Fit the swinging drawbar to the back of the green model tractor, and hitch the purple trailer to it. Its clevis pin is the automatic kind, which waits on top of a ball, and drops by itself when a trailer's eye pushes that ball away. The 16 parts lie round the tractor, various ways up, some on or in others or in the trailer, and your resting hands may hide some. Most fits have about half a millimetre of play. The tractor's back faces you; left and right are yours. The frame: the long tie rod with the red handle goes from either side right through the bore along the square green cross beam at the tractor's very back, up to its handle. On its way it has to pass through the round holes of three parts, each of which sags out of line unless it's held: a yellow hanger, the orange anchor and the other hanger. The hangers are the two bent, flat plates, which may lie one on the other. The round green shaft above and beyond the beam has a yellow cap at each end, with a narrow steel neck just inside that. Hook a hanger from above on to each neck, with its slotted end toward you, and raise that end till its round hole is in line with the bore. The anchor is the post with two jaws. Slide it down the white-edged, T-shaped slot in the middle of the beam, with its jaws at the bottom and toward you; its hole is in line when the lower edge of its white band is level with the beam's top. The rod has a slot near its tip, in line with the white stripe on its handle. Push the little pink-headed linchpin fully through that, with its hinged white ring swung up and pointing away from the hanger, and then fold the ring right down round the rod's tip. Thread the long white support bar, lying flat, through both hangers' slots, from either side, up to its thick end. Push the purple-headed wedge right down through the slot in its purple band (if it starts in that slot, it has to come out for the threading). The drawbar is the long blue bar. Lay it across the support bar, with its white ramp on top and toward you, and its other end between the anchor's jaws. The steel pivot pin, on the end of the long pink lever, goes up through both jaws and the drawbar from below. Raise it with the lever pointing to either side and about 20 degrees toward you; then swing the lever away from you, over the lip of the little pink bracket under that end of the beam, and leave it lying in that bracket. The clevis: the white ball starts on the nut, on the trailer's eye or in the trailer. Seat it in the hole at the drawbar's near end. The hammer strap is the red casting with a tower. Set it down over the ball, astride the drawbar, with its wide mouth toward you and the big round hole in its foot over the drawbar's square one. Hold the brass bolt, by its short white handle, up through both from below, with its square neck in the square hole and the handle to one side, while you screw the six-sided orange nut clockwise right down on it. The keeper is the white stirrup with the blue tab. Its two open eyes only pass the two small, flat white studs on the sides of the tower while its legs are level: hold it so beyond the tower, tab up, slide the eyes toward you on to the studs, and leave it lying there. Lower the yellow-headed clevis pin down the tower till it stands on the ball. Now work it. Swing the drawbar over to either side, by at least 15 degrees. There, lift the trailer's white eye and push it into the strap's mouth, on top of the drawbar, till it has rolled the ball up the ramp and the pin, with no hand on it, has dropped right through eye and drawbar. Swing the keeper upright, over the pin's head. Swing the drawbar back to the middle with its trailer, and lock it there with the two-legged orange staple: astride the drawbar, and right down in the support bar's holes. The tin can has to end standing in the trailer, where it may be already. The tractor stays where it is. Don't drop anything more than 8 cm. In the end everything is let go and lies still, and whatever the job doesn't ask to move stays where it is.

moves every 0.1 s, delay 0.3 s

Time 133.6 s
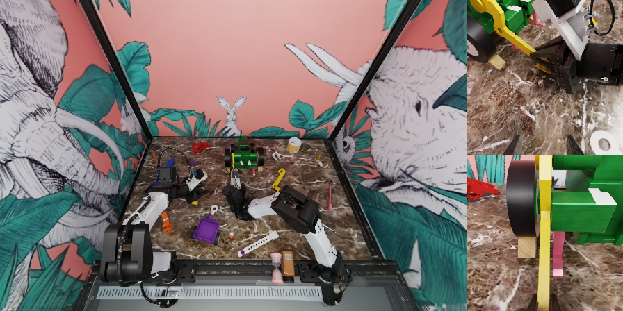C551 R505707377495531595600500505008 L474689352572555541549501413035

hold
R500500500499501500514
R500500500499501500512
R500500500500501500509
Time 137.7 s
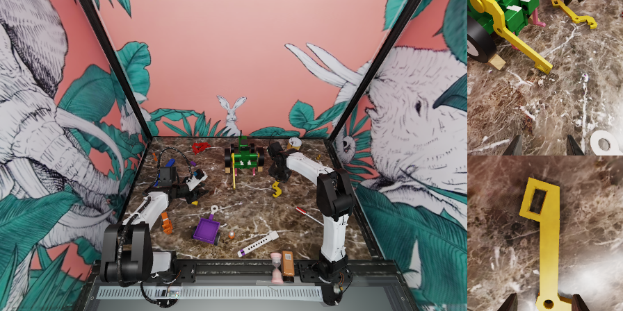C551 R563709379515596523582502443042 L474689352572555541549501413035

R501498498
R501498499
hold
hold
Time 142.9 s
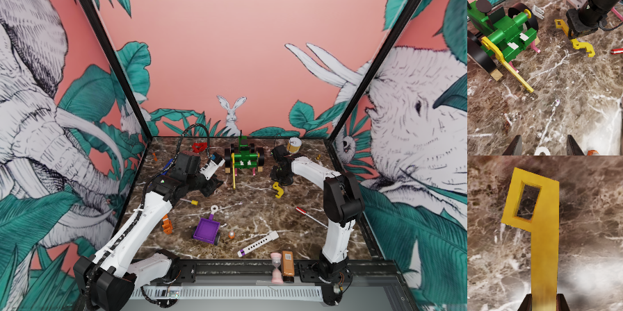C551 R561708374501597526592509462018 L492656343556567549569495428035

R477472500516476510490 L516498493488470510500
R475469501518475511490 L518501492489468510500
R474468502520475510490 L511516493489467511500
R474468503520475510490 L509527494490467511500
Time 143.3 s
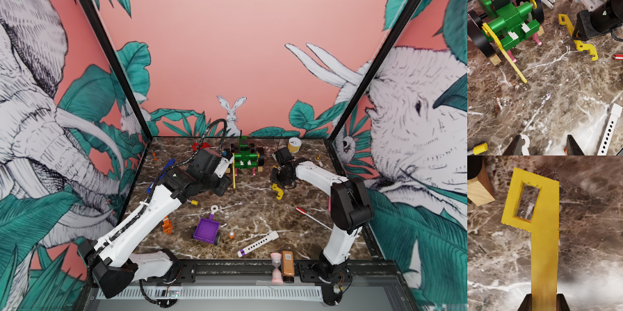C551 R557706372489594532596518480019 L499652339542576549581492442035

R478471505518480509490 L502525498494473509500
R478470505518480509490 L496514502498480507500
R477469503520479509490 L492500507502486503500
R476467502522477509490 L493494508504491502500
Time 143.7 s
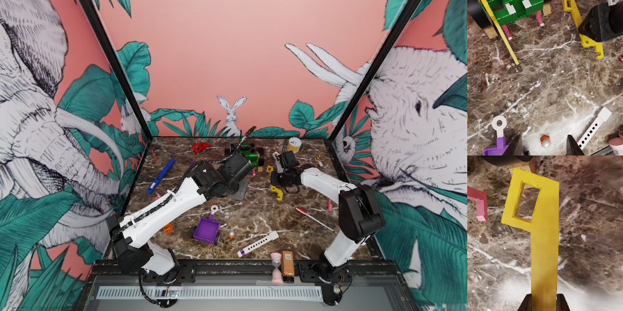C551 R553703369475589538597526504019 L508657334524586545593494463035

R475465501524475509490 L495494508504494502500
R474464502525475509490 L496495507504496502500
R474464502526475509490 L496495508504496502500
R474464501527475508490 L497497507503497502500
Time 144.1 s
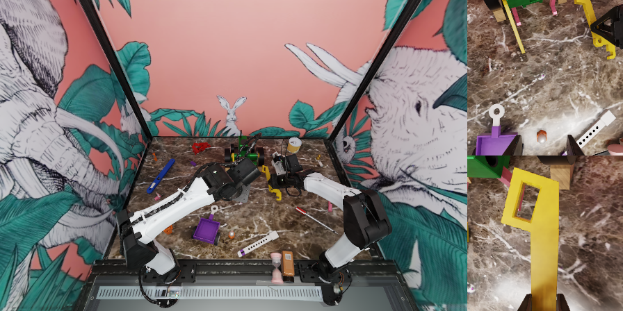C551 R549701367463583542592529525019 L508660333516588544596495474035

R474463501527475508490 L498500505502498502500
R473462500528476508490 L500502502
R472461499529476508490
R473461497529476508490
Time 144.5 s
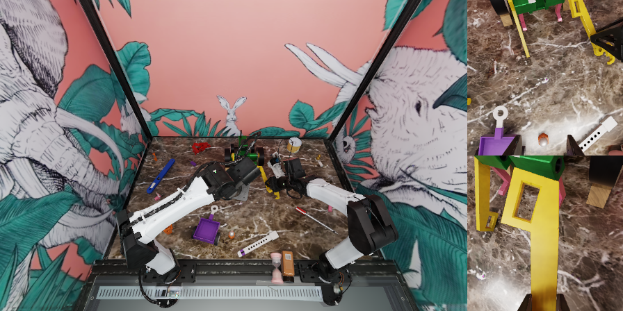C551 R544698365449574545583527549019 L507658335514587547597497477035

R474461497530476508490
R473460496530476508490
R473460495531477508490
R474459494531477508490
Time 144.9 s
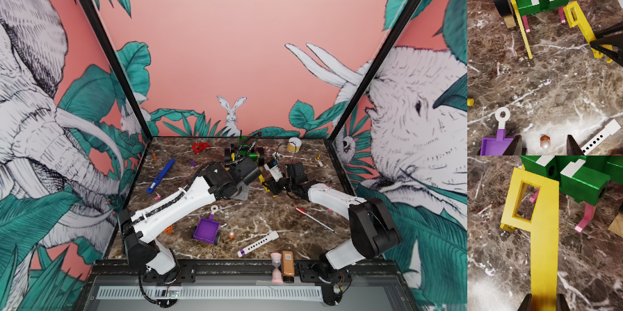C551 R540695364437563546570519569019 L507659335513587548598498478035

R474459493532477508490
R473459492533477508490
R473460491533478507490
R474461490533478507490
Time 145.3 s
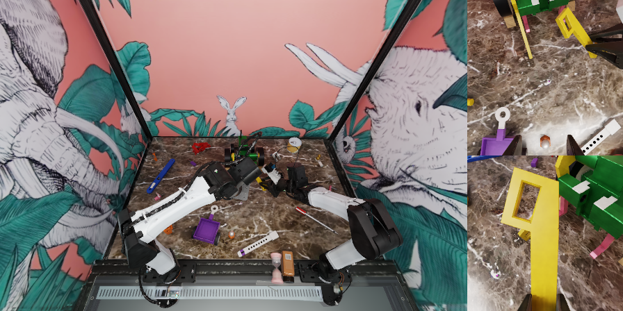C551 R535692362427552545555506584019 L507659335513587548598498478035

R475464489532479507490
R476466489532479506490
R476470488531480506490
R477472487531480506490
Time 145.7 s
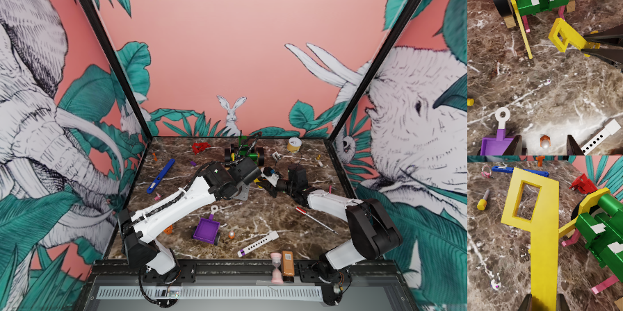C551 R530686361417538541539485591019 L507659335513587548598498478035

R478473486531481506490
R478473486532481506490
R478472485532482506490
R479472485532482506490
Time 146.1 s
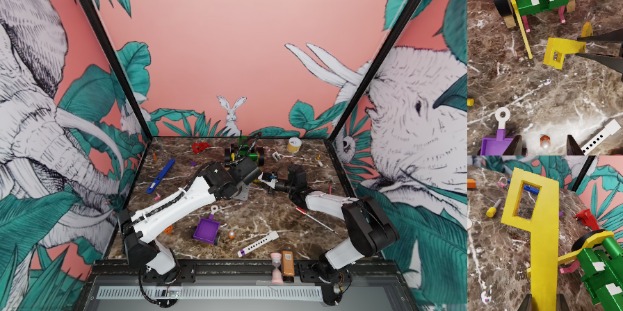C551 R525682359410526535525464590019 L507659335513587548598498478035

R480472484532483506490
R481473484532483506490
R481473485533483506490
R481472485533484506490
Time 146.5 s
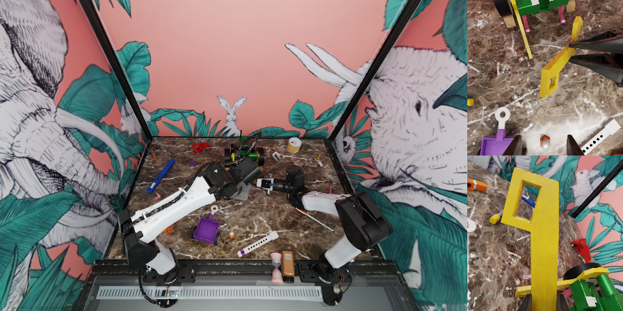C551 R521678356405516527513442581019 L507659335513587548598498478035

R480471486533484507490
R484471489527488507490
R485472490525489507490
R487473490524490506490
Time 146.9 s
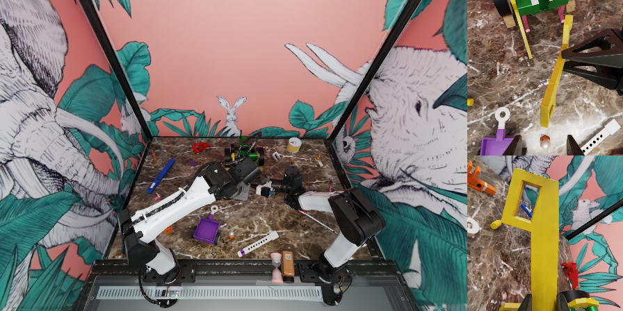C551 R517676353402508517505425566019 L507659335513587548598498478035

R486475491523490506490
R489478493518492505490
R489479492517492505490
R489480492518492505490
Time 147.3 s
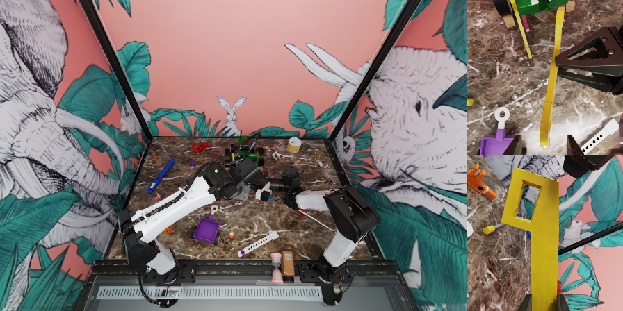C551 R514673351400502509503413550019 L507659335513587548598498478035

R487479491519492505490
R488480492518492505490
R490482493514494504490
R493484495510495504490
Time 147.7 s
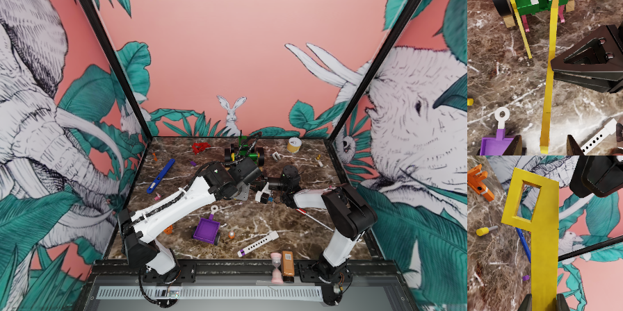C551 R512671350400499504502408539019 L507659335513587548598498478035

R494485495507496503490
R494486496506497503490
R494486496505497503490
R494486497505497503490
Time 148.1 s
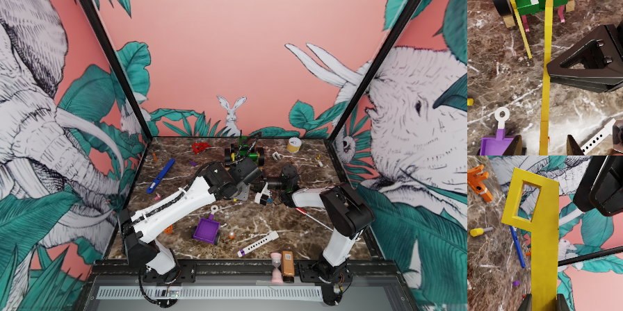C551 R511670349400498500502405530019 L507659335513587548598498478035

R495488497504498502490
R497493498502499501490
R499497499
R500497499
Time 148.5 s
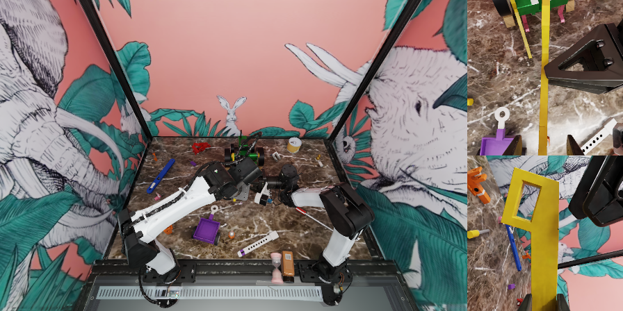C551 R510668349400496498503404527019 L507659335513587548598498478035

R501497500
R500497500
R500498500
R501498500
R501498500
R501498500
R500498500
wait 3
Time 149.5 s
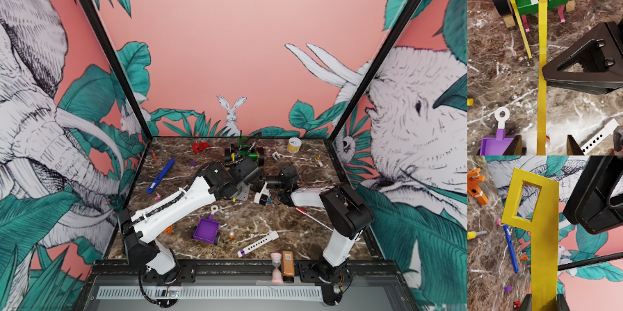C551 R509667348400495497504403526019 L507659335513587548598498478035

hold
L500506504
L500510507
L500513509500501500500
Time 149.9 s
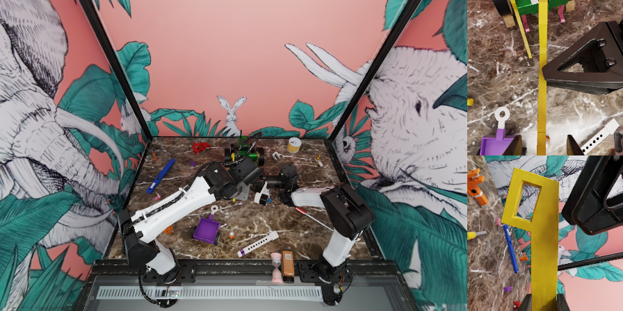C551 R509666348400496497504404526019 L507659335513587548598498478035

L501508509
L501506511
L502504510
L502505510
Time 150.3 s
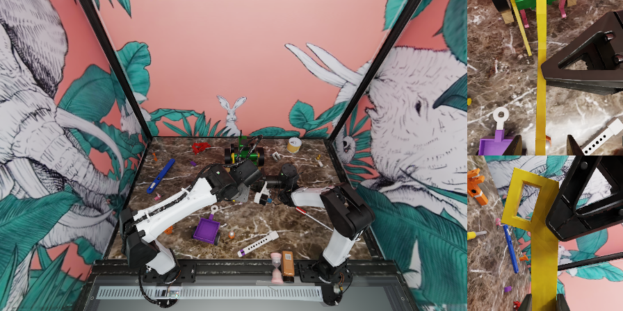C551 R509666348400496497504404526019 L507663335512588547597499477035

L502506509
L501506509
L501505508
L501503507
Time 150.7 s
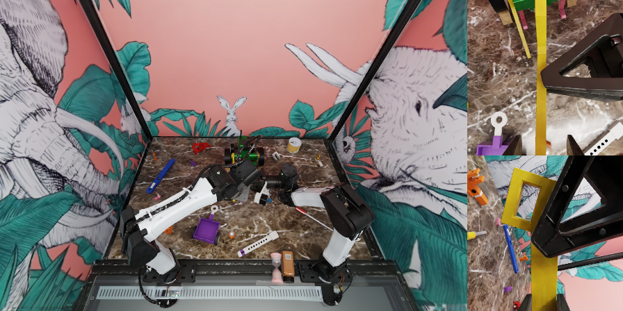C551 R509666348400496497504404526019 L507665337513587547597498477035

L500501506
L499500505
L499499505
L499499505
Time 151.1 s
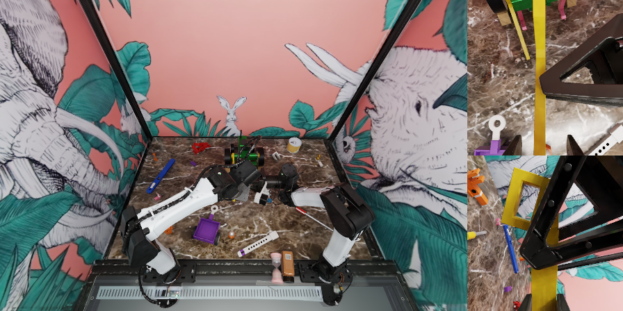C551 R509666348400496497504404526019 L508667338513587547597498477035

L499499505
L499499504
L500499502
hold
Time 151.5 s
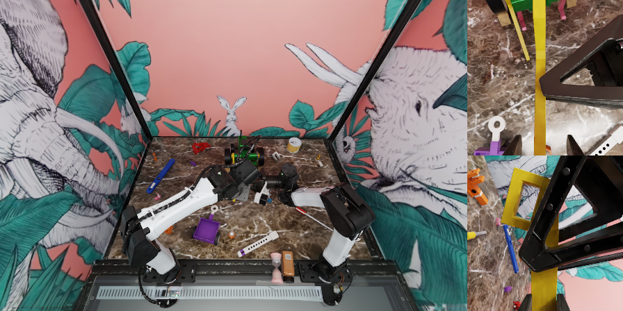C551 R509666348400496497504404526019 L508667339513587547597498477035

hold
hold
L500499500500500500465
L500499500500500500465
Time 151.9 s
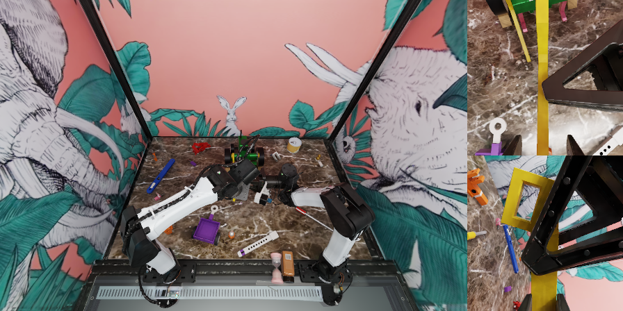C551 R509666348400496497504404526019 L507667339513587548597498477035

L500499500500500500487
L501499500500500500494
L501499500500500500494
L501499500500500500494
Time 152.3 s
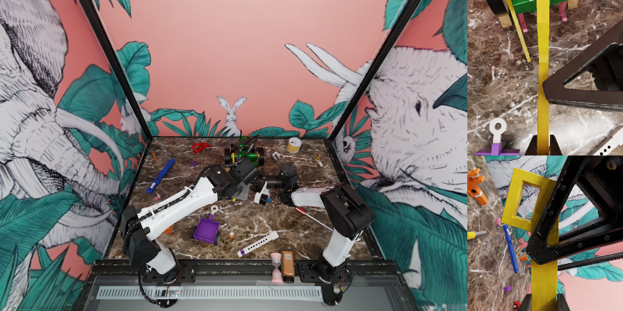C551 R509666348400496497504404526019 L507667339513587548597498477008

hold
hold
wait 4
R500500500501500500518
R500500500501500500518
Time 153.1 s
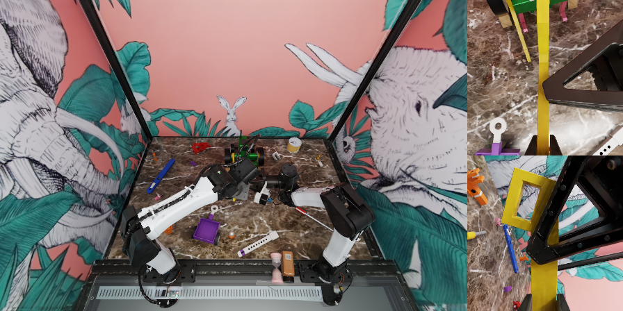C551 R509666348400495498504404526019 L507667339513587547597498477008

R500500500501500500516
hold
L499497500
L499497500
R511501500 L499497500
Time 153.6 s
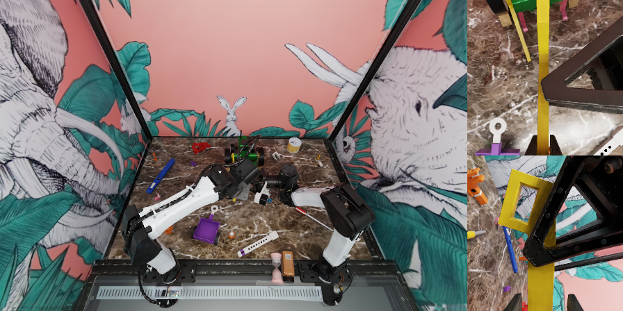C551 R509666348400495498504403525035 L508667340512587547597499477008

R522502500 L500497500
R534504501497501500500 L500497500
R543508501494503499500 L500498500
R540513501486506498500 L500498500
R534515500480508497500 L500498500
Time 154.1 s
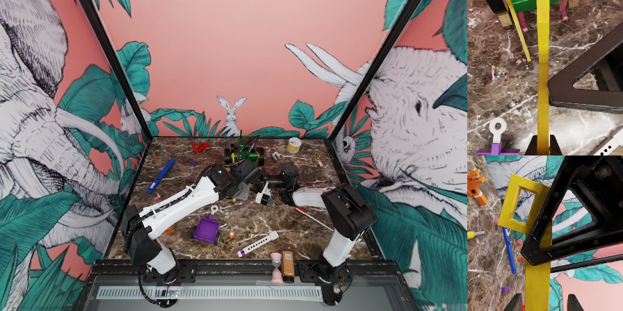C551 R512665348400495497504403524035 L508667340512587547597499477008

R530516501475510497500 L500498500
R529520504471512496500 L499498500
R530523506468514496500 L499498500
R530526508467515496500
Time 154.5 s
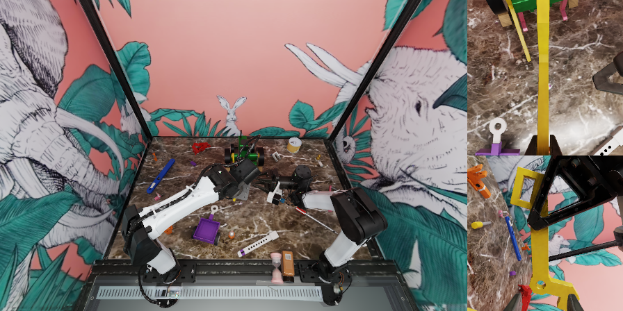C551 R523666349400496504505405531035 L508667340512587547597499477008

R531528508466516496500
R531529508465516496500
R531530507465516496500
R531531506465516496500
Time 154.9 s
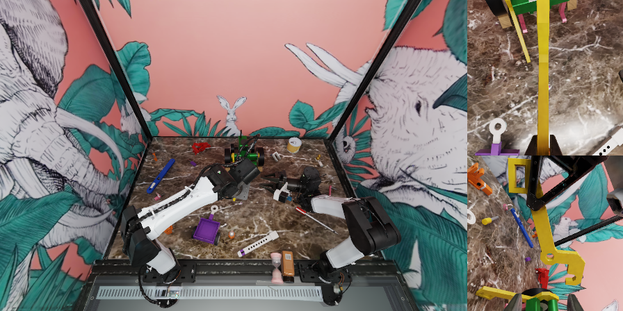C551 R532668350401501515507413549035 L508666340513587548597498477008

R532533505464516496500
R532535504464515496500
R532535503464515496500
R531533502464515496500
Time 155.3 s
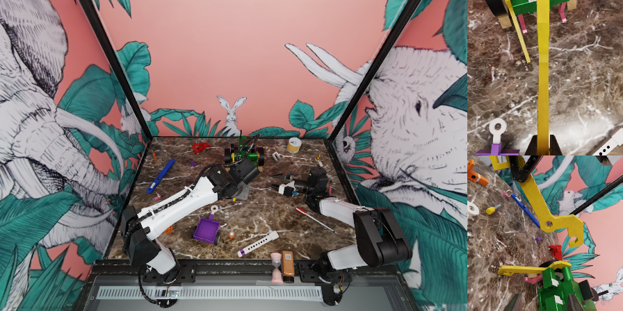C551 R540671353405509529514427567035 L508666340513587548597498476008

R528526502468514497500 L509508510505498500494
R525522502472513497500 L518515519509495499494
R523521501474512498500 L525522528513493500494
R517518499480509499500 L521520524510493501494
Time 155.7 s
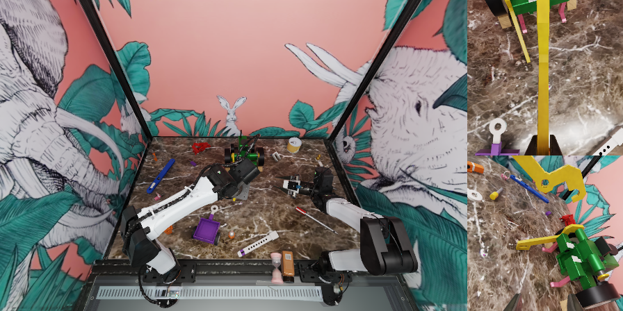C551 R549677355410522538522448582035 L508666340514587548597498476008

R517517499481508499500 L523521526511492501494
R518516499480509499500 L524520529513491499494
R521514502479510499500 L527523534516490499494
R516513500483508499500 L521521526512492500494
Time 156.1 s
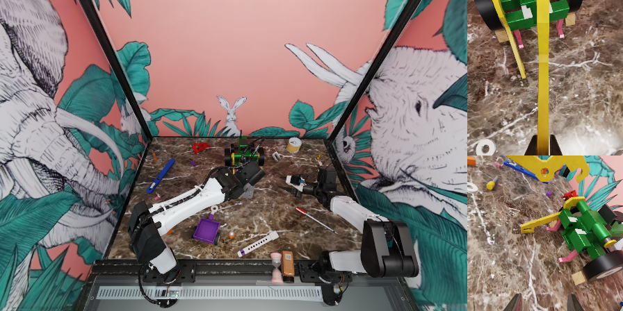C551 R555681356415532541529463588035 L513671346512582556598499480008

R516516499482508499500 L521520526513491500494
R518519498480509499500 L523517529514490499494
R522519500478510499500 L527521533516489499494
R517517500481509500500 L522517525513491499494
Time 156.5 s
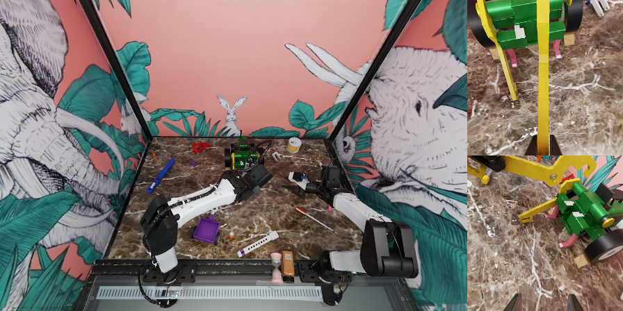C551 R559682357418538543534473590035 L520677354509575565599501486008

R516519498480508500500 L523512527514491498494
R516520497480509500500 L524506528516491496494
R518519498480509499500 L527508531517490496494
R516518498481509500500 L523513526514491498494
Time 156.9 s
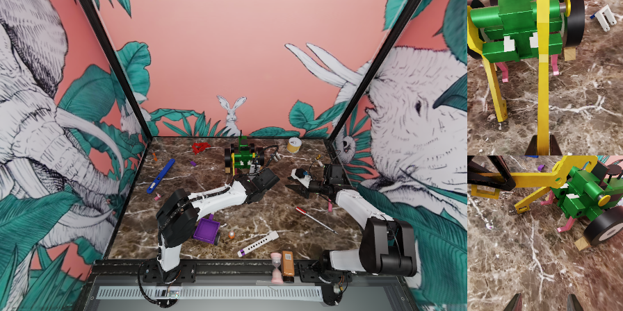C551 R564683358422545544540483590035 L526684361503569573600503492008

R511515497485506500500 L517513520512492499494
R508514496488504501500 L513510516510494498494
R505512496491503501500 L510508514509494498494
R505511497492503501500 L509508512507495499494
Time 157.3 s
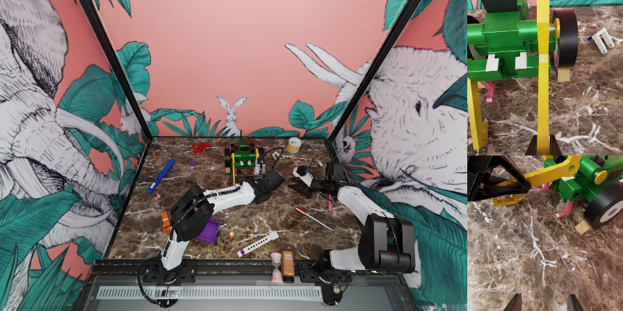C551 R568686358426552543546492588035 L532688370500559581600502499008

R504510497493503501500 L507509510506496499494
R504510497493503502500 L505510509505496500494
R503508498494502502500 L505510508504496500494
R502506498496501501500 L504513508504496501494
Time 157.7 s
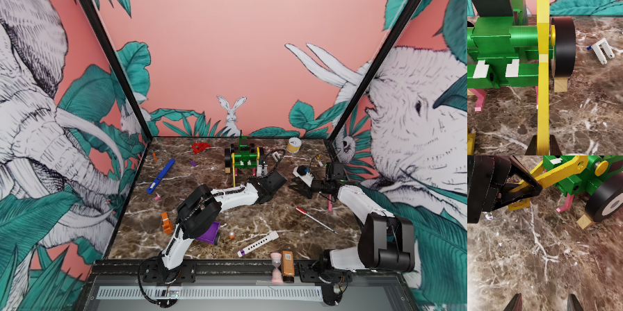C551 R569687358427554542547495588035 L534690373498554584600500502008

R500503498 L504513507504497501494
L503510505503497501494
L503507504503497501494
L502507502502498502494
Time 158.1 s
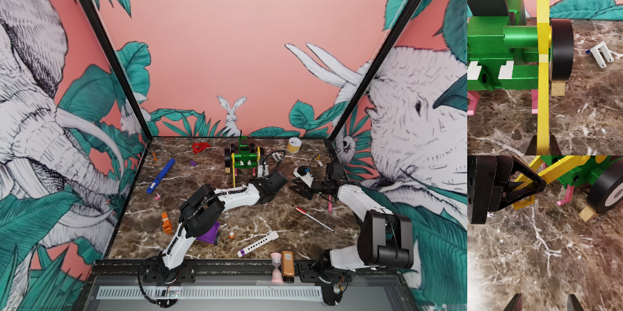C551 R570689357427555541549500587035 L536692375498552585600499503008

L502507502502498502494
L502507502502498502494
L501507502502498502494
L501506501
